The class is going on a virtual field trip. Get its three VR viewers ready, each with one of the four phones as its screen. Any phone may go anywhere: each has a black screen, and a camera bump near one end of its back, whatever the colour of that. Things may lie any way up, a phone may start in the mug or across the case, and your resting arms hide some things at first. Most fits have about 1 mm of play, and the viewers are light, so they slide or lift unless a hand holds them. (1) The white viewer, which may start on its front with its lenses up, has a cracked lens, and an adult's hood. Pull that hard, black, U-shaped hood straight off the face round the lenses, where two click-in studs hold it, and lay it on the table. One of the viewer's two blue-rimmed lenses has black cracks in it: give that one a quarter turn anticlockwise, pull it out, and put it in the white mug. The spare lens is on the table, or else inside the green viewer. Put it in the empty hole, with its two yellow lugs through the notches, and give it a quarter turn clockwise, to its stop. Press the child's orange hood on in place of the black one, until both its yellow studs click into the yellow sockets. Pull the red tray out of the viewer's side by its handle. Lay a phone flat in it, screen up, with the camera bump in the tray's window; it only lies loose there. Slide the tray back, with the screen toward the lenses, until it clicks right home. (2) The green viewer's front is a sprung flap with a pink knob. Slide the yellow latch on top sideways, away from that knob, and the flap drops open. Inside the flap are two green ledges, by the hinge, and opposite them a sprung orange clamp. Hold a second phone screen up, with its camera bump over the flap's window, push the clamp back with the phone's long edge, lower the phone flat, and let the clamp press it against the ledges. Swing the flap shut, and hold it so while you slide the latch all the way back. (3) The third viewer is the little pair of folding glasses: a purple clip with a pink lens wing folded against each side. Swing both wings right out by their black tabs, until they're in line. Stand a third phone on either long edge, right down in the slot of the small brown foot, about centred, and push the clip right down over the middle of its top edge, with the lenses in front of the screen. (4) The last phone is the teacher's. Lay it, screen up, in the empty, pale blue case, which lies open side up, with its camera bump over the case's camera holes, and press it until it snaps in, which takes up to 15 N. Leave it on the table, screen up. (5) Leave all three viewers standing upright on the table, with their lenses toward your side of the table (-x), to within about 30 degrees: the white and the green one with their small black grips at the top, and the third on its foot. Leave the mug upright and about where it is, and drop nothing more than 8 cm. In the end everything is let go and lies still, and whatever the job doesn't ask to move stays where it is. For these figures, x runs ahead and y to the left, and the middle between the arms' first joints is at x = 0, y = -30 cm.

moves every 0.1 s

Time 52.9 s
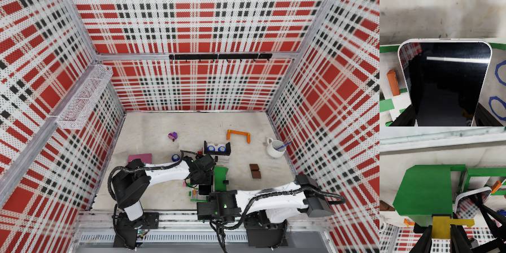C551 R533697302504587550400501507019 L520712323533594508594468490071

L494519494498501503490
L496515495498501502490
L498513496
L497513495498501502490
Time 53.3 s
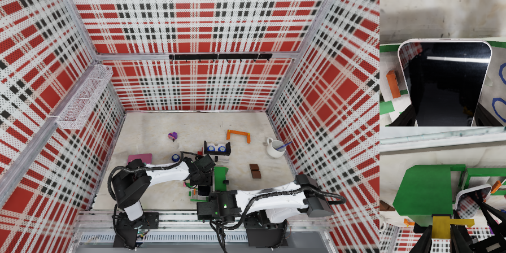C551 R533697302504587550400501507019 L520713323534594509594467490071

L496514495498501503490
L495514494498501503490
L496513495498500503490
L497510496498500503490
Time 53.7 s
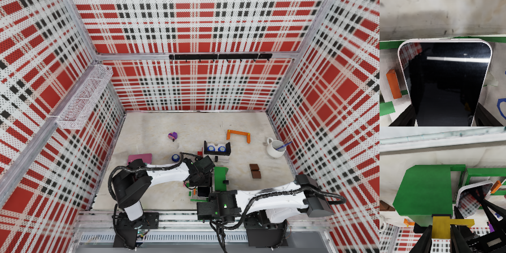C551 R533697302504587550400501507019 L519715322532594508594469489071

L499507498
L500503499
L500500500
hold
L500499497
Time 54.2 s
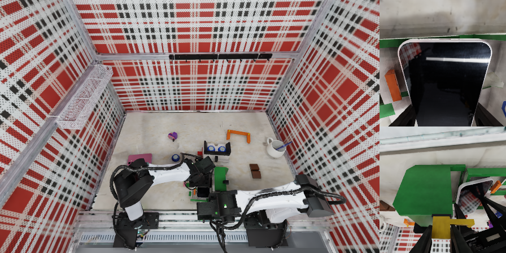C551 R533697302504587550400501507019 L518716321531595507595470490071

L500498494499500499490
L498499492497500500490
L496500492496501501490
L495502493493501501490
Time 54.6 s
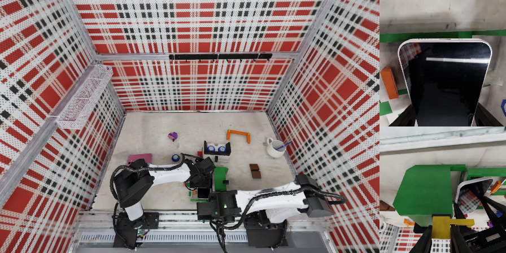C551 R533697302504587550400501507019 L519716320531595506595469490071

L495503494491501502490
L496504498492501502490
L498503502494500501490
L498502501495500501490
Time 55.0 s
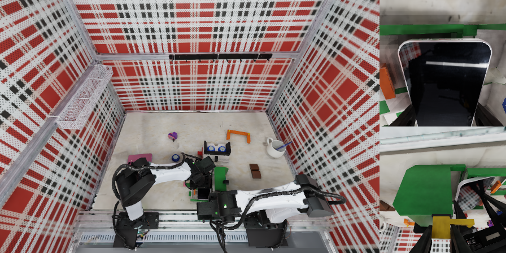C551 R533697302504587550400501507019 L519717319531595500595469492071

L498501501497501501490
L498500501
L498500501
L498500501
